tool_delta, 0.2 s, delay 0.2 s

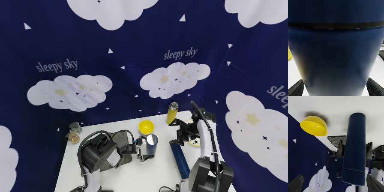R 154 649 332, -68 71 17, -9 15 -98, 92. L 40 759 293, 99 7 8, 8 0 -100, 92. Camera 865, 0 72 70, 100 0 0

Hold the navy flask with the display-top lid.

R500500500500500500500 L500500500500500500439
